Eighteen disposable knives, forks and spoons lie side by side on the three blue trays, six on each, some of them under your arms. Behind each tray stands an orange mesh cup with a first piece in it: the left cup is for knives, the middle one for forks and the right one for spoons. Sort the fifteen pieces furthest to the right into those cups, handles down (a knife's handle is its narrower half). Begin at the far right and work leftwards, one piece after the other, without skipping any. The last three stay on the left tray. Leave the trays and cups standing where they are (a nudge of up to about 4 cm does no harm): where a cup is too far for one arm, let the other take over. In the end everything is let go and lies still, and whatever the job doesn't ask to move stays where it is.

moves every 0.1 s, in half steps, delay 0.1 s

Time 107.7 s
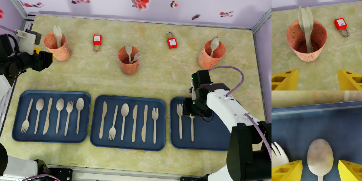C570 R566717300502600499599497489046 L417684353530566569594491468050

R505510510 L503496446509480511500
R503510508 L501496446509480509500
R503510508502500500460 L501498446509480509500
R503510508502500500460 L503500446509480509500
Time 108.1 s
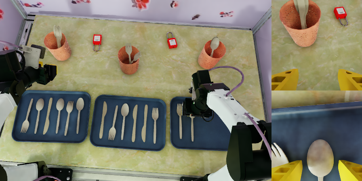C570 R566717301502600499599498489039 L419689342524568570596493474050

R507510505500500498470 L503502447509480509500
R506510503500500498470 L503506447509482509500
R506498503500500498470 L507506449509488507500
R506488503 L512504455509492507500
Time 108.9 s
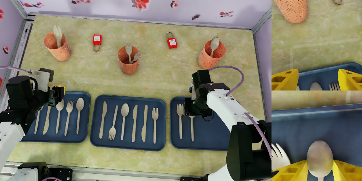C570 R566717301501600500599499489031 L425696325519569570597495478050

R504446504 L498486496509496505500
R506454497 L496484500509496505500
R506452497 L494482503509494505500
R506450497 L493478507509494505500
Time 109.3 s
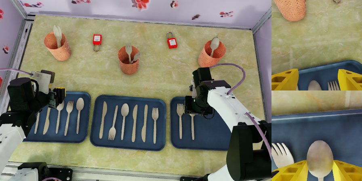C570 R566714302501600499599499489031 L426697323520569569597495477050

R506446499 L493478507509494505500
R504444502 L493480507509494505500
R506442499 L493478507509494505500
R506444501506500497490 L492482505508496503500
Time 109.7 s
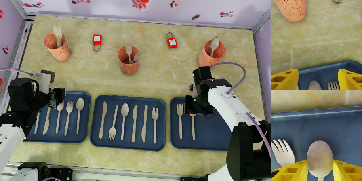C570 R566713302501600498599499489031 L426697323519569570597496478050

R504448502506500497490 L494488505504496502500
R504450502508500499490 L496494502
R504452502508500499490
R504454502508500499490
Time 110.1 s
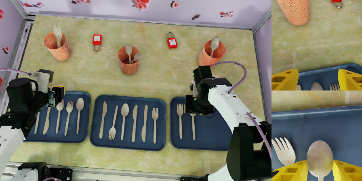C570 R566712301501600497599498489031 L425694324516567572598498480050

R504454502508500497490
R504460502506502497490
R504474502
R504492498
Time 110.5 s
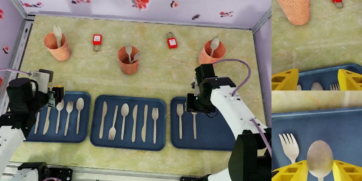C570 R566706302501600501599499489031 L425694324516567572598498480050

R504502496
R502504498
hold
hold
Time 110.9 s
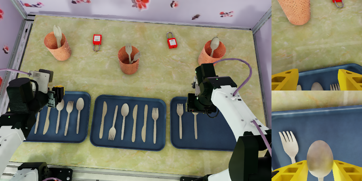C570 R566706302502600500599498489031 L425694324516567572598498480050

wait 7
R503494514506500499490
R508484527512500499490
R514468549522500498490
R518454569532500499490
R519442583540498498490
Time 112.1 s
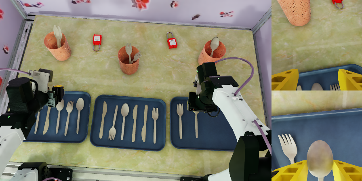C570 R567704304503600503599498487031 L425694324516567573598498480050

R520436587542498496490
R518430591546496496490
R518426593546494496490
R520422593548494494490
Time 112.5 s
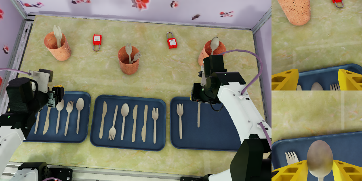C570 R570698313504598517599499485031 L425694324516567572598498480050

R521420595548494494490
R521414597550494494490
R523408598552494493490
R525404598552494493490
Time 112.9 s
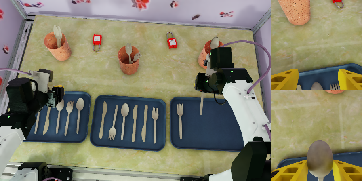C570 R573691323506594533599500484031 L425694324516567572598498480050

R525400600553496491490
R523396600553496491490
R523396600553496491490
R525394602555496489490
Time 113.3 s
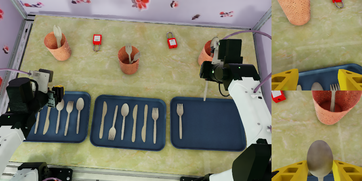C570 R577681334508586550599501483031 L425694324516567572598498480050

R527396602555496489490
R527396602555494487490
R525396604557494487490
R526396606559494487490
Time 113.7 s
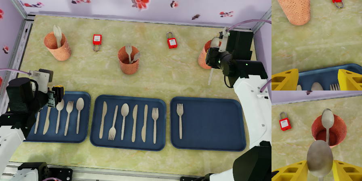C570 R581669344510574566598502483031 L425694324516567572598498480050

R524396606559494487490
R527402602557496485490
R527404598557496485490
R526414588555496485490
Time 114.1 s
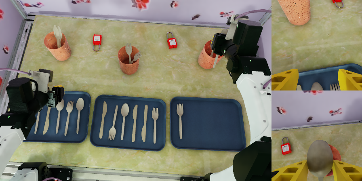C570 R585660355513559580598502483031 L425694324516567572598498480050

R525422580553498485490
R520422570551496485490
R516422563549496488490
R513436553545496488490
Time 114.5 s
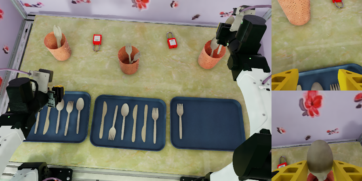C570 R588655363516545588598501482031 L425694324516567572598498480050

R512452549543496488490
R510476541539496488490
R509500535535496489490
R506518526529496491490
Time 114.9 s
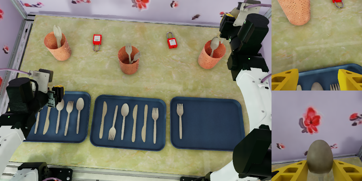C570 R591650368518529594598501481031 L425694324516567572598498480050

R504522520527496492490
R499524510525496492490
R497524506523496492490
R496536500519496492490
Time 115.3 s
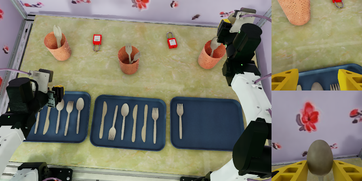C570 R592658369519525595598502480031 L425694324516567572598498480050

R496544498518496494490
R493552495514496495490
R493554493512496495490
R493550493510496495490
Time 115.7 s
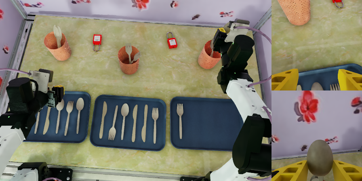C570 R592667367519524595598502480031 L425694324516567572598498480050

R493544495510496495490
R494530497510496495490
R494524499510496497490
R494518499510496497490
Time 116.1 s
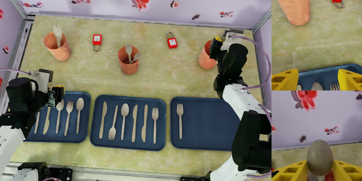C570 R591677364518527594598502480031 L425694324516567572598498480050

R494516501508496497490
R494518501508496495490
R494516501506496495490
R494516501506496497490
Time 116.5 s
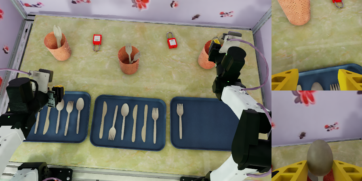C570 R591681363518528594598501480031 L425694324516567572598498480050

R494514501506496497490
R494516501506496497490
R494514501506496497490
R494508503508496495490
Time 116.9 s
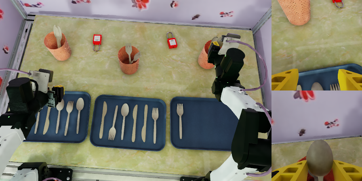C570 R591683362518530594598501480031 L425694324516567572598498480050

R494502505508496495490
R494500505510496495490
R494498505510496497490
R494498505510496497490
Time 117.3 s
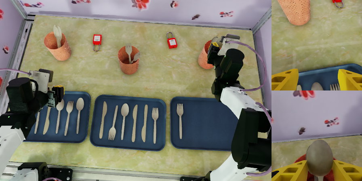C570 R591684362518530593598501480031 L425694324516567572598498480050

R494498505508496497490
R494490505508496497490
R496486504508496497490
R496488504506496497490
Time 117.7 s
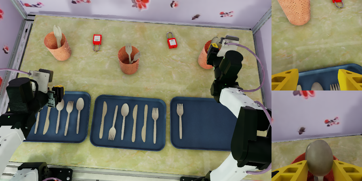C570 R591685362518529594598501480031 L425694324516567572598498480050

R496494502
hold
hold
hold
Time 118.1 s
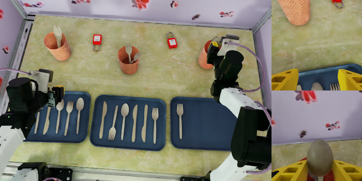C570 R591683362517526595598501482031 L425694324516567572598498480050

hold
hold
hold
R502504500
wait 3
R502504498498502500522
R502502498498502500522
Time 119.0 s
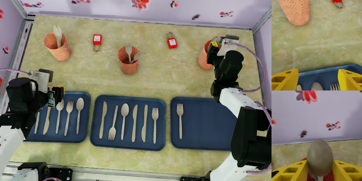C570 R590684362517526595598501482032 L425694324516567572598498480050

R500502498498502500520
hold
hold
hold
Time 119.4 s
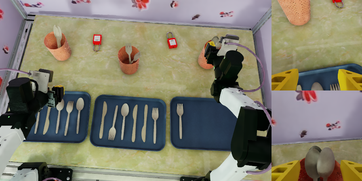C570 R590684362517526595598501482052 L425694324516567572598498480050

R497494486
R496486476
R494480454494502501500
R492462438492502501500
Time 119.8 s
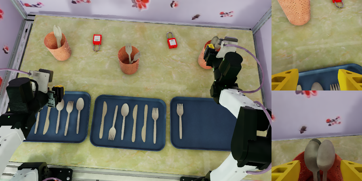C570 R590687360517530594598500482052 L425694324516567572598498480050

R488454431488502501500
R484464429482502502500
R479496428470502503490
R473524426460502506490
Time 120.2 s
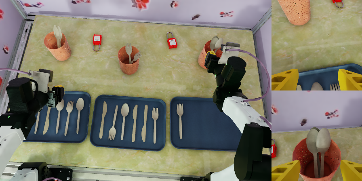C570 R589684351517538591598500482050 L425694324516567572598498480050

R467534423456502506494
R463532421456502506500
R467530419456502506500
R471530418456504506500
